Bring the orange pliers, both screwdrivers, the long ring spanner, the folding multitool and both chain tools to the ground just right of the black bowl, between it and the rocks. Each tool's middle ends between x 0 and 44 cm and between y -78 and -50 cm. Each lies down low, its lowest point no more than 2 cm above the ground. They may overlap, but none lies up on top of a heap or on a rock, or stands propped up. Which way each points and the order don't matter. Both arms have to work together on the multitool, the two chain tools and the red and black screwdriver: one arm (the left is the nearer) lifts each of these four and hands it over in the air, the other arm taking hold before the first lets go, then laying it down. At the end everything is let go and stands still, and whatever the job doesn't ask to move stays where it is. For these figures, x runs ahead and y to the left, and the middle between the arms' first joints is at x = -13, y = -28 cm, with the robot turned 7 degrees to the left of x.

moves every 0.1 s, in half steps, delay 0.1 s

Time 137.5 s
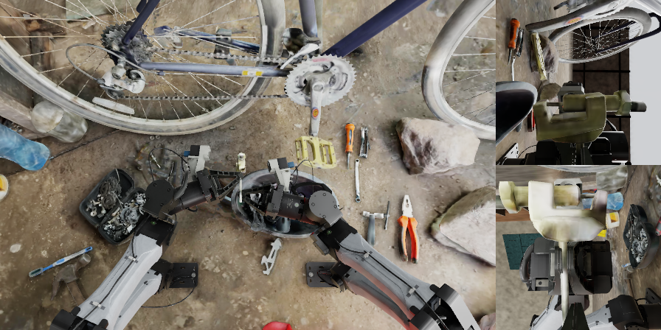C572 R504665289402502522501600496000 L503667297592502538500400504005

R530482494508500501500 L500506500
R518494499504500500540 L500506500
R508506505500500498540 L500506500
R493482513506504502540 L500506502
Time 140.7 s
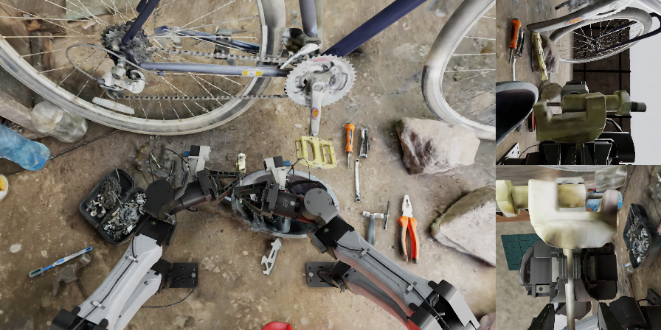C572 R499666290402504521503600494016 L503667297592502538500400505005

R506490504506502502484
R506494504504502500495 L500494502
R506494504504502500495 L500492502
R506494504504502500495 L500494502
R506494502 L500494502
R506494502 L500494502
R506492504 L500492500
R506492504 L500492502
R506492504 L500492502
R506492502 L500494500
R506492502 L500492500
R506492502 L500492500
R506492502 L500492502
R506492502 L500492502
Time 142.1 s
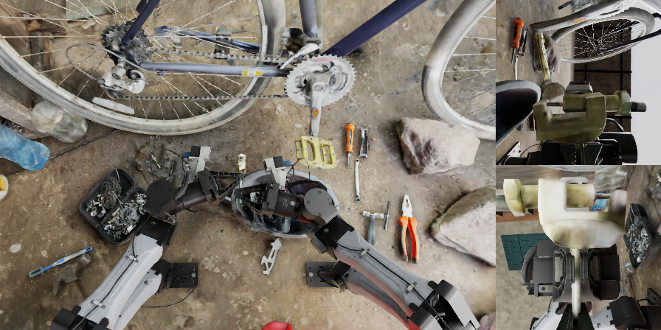C572 R500665290402504521503600494005 L503669297593503538501400506005

R506492504 L498492502
R504492504 L498492502
R504492504 L498492502
R504492504 L498492502502500500528
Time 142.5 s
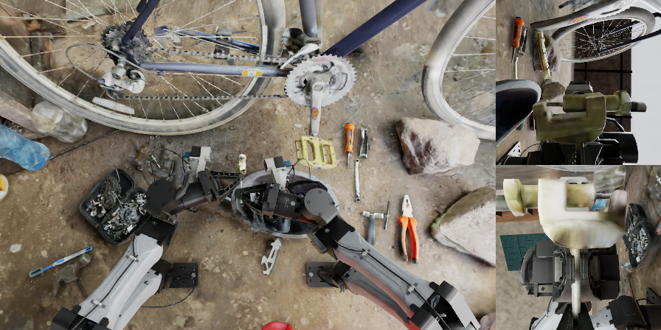C572 R500665290402505521503600494005 L504669297593503538501400506005

R504492504 L498492502502500500528
R504488502506502504495 L498490502502500500518
R502486500506500504495 L496490502
R502486500506500504495 L498490502
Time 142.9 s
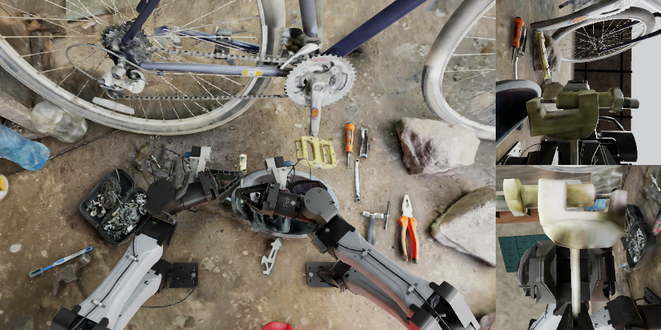C572 R500666290402506521505600494005 L504669297593503538501400506031

R502486500506500504495 L498490502
R502486500506500504495 L496490502
R502486500506502504495 L496490502
R522492497504502504495 L476498500500500500500
R544496495 L458506497496500500500
R563482508510506495495 L448508503503500512500
R567468518517508489495 L450512505509504521500
R549454515524504492495 L464498504519508521500
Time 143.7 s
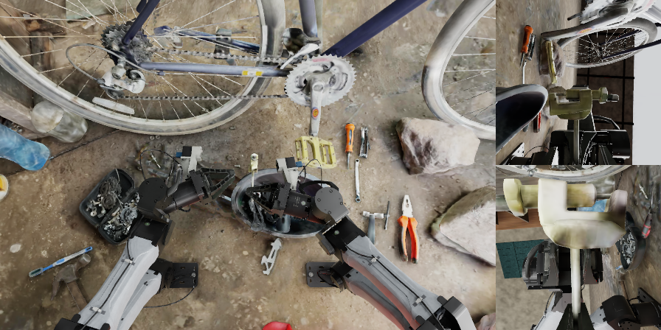C572 R510670292405513527510599489005 L496674299590511541507401513031

R547440519531504488495 L475494512528510528500
R556446524531508480495 L479516515523508539500
R570450527532514472495 L477534518521508547500
R574448525536514468495 L473534520527508550500
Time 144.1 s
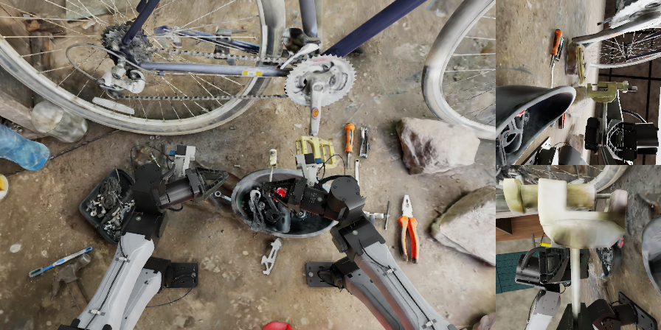C572 R521670296410526534523597488005 L492680299589528537525404513031

R547442517537506478495 L479510521530506536500
R547442517539506477495 L474506524530508536500
R559450516532508472495 L467512518525508540500
R549454515528508476495 L473506518522506533500
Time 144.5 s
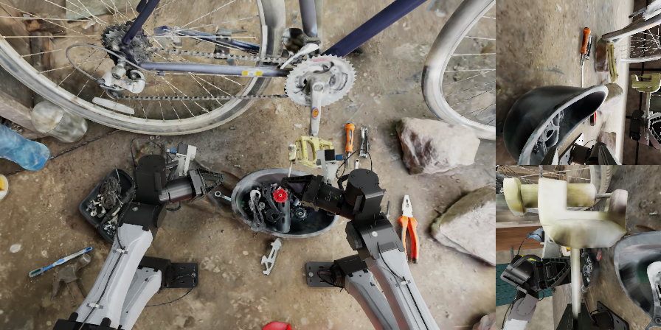C572 R531669298418539542538592490005 L489685300583545534545411507031

R553450521532508474495 L469504520524506534500
R564458522528512468495 L463508518518506537500
R560462524524512472495 L465506520514504533500
R562466530524512468495 L461506521516506533500
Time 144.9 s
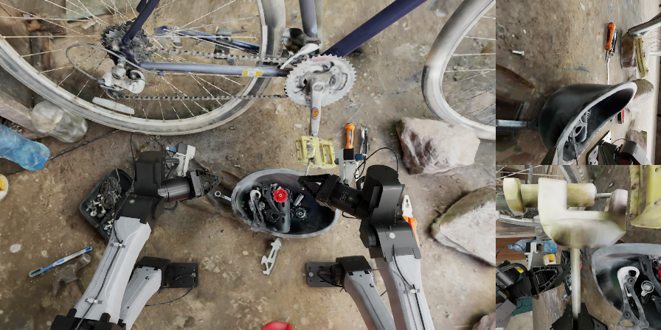C572 R541667300427547549550586492005 L484689300575557533560420500031

R572476531520514465495 L455508519514508535500
R568482532518512465495 L459506519512508533500
R572486529516510463495 L457506519512508533500
R578490527513510461495 L453504515510510533500
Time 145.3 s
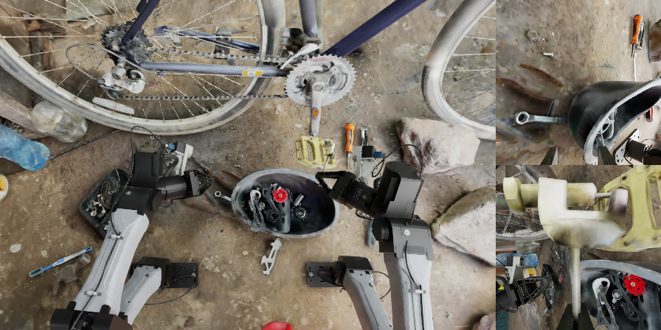C572 R552668302438557554561578488005 L479692300566569531573432496031

R580494527512510463495 L451506513508510534500
R582500523509508461495 L453504515508512532500
R583506517505504462495 L453504513508512532500
R585512514501504462495 L451504513508512532500
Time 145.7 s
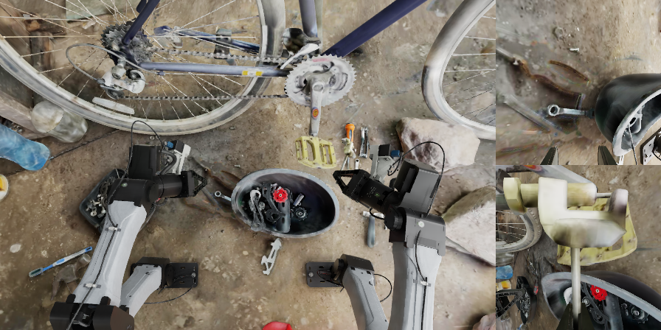C572 R564672304452567556572567481005 L473695300555579526583445491031

R565504516506500468495 L461500513508510524500
R563508512504496470495 L459498513506510524500
R569514507500496470495 L456498509502512526500
R581524507496498466495 L451500509502512528500
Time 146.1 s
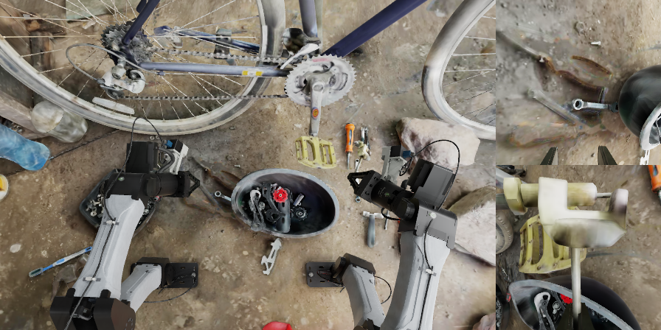C572 R575677304462575554579556477005 L467696300546586523589456486031

R561512508498496472495 L461498513503510522500
R561516506496492472495 L457496511503510522500
R565522506494492470495 L452496509502512524500
R576534505490492469495 L447496510502512528500
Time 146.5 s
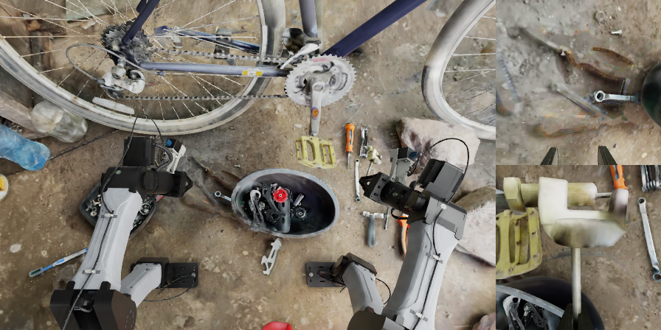C572 R584684303471582548585545475005 L461697300537591519592467480031

R572544503486490469495 L447496510500514530500
R570552501484488469495 L444496508500514532500
R566560502484488469495 L443496510500514532500
R548544501488492477495 L454494509500510524500
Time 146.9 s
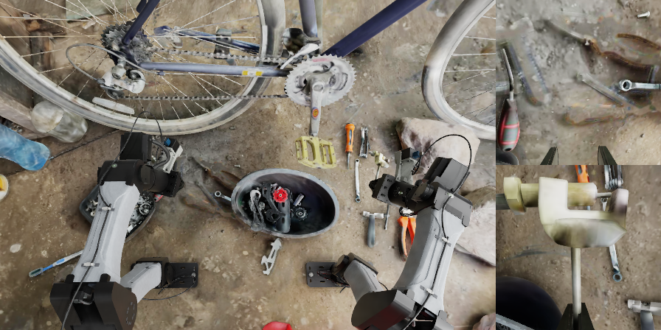C572 R594693303480590540592531476005 L455698301524596516594481472031

R548550497482490475495 L450494507498510526500
R556558500478490471495 L442494506496514530500
R554554500480492473495 L446494506496512528500
R550562501476488472495 L440496508496514530500
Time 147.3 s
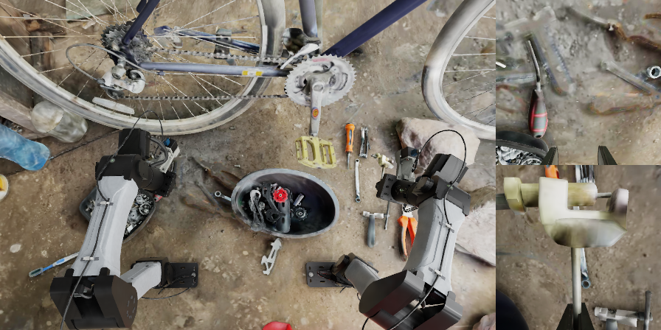C572 R601701303489594531596518479005 L448698301512599512593493465031

R550568505474484468495 L436500506494514532500
R540558503478488473495 L446498506496510526500
R534562500476488474495 L456522501495508520500
R536564502478488473495 L464542498495506516500
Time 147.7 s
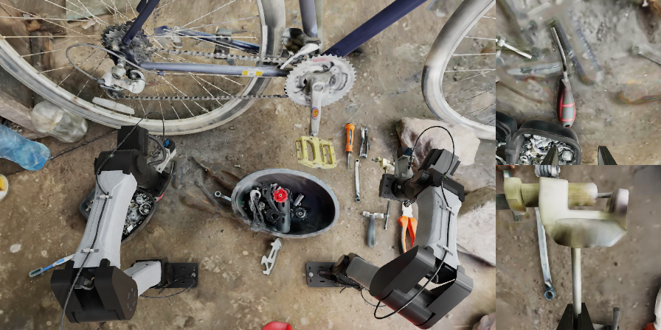C572 R608709304501598521599503483005 L442699302499600510591505458031

R528554502481490479495 L472544494493502511500
R520554493481492483495 L485546483490500503500
R516550497487494485495 L495536490494498496500
R510542499491496489495 L499528490496498494500
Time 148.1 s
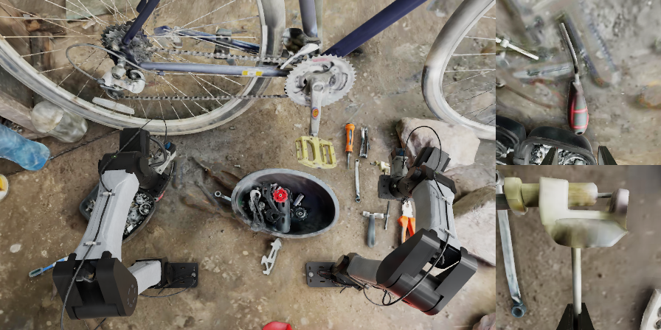C572 R613718305509598515599493488005 L440705302496599510589508455031

R498540496494500498495 L500510496498496496500
R492536501500502504495 L500496502502494496500
R492528503 L500494502502494496500
R492528501 L500494502502494496500
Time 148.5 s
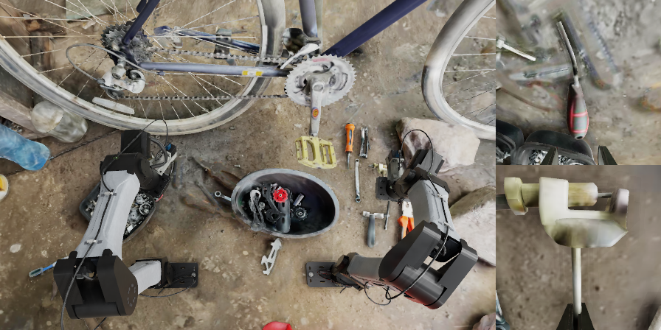C572 R613723304510599514599492489005 L440706302496599510589508455031

R492526503 L500494502502494496500
R492524503 L500494502502494496500
R494514504 L500494502502494496500
R496506506500502502495 L500494502502494496500
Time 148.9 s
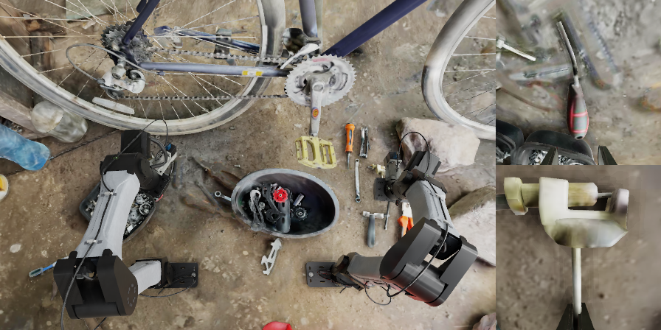C572 R613724304510598515599492489005 L440706302496599510589508455031

R499500508502502502495 L500494502502494496500
R501494512504502500495 L500494504
R501494512 L500494504
R499494512 L500494504
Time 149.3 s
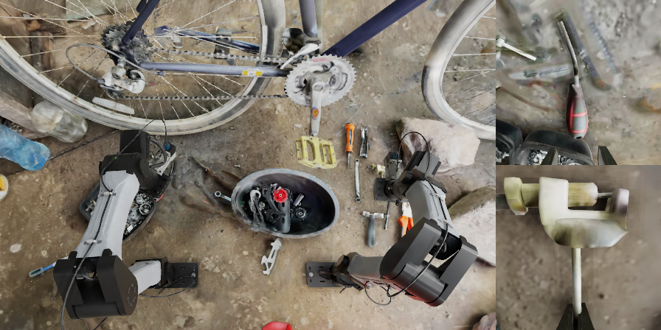C572 R613724304510598515599492489005 L440706302497599510590507457031

R501496512 L500494504
R501496512 L500494504
R501496512 L500494504
R501496512 L500496502
R501494512
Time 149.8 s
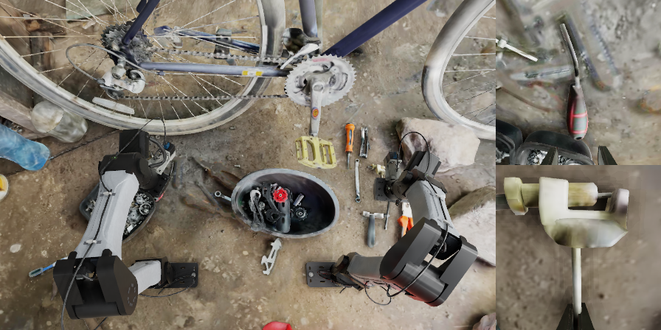C572 R613724304510598515599492489005 L440705303498599510590507458031

R501496512
R501496510
R501496510
R501496510
R501496510
R501496510
R501496510
R499496508
R501496508
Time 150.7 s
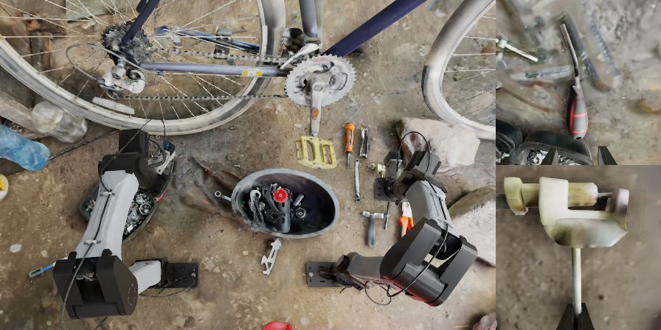C572 R613724305510598515599492488005 L440705303498599510590506458031

R501496508
R501496508
R501496508
R501496508
R501496508
R500496506
hold
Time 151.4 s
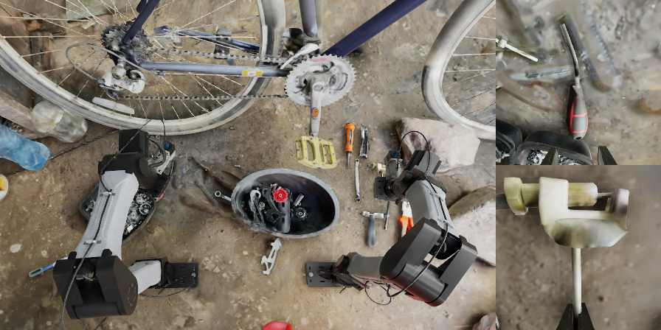C572 R613724306510598516599492488005 L440705303498599510590506458031

hold
hold
R500500500500500500516 L498522494498498500500
R500500500500500500516 L493546488494496500500
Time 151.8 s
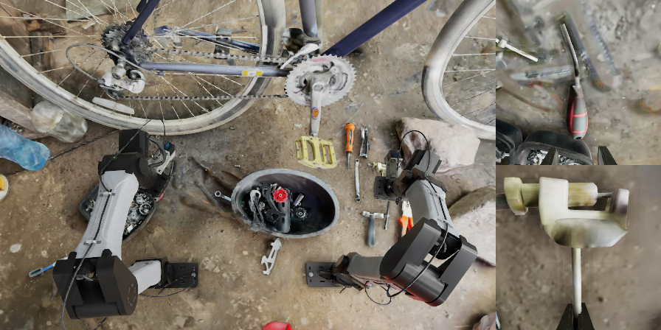C572 R613724306510598516599492488008 L440705303498599510590507458031

R500502500500500500512 L491570487492496501505
R498504496 L493586478488496499505
R498504494 L497572478488498499500
R498504494 L498566476486498499500
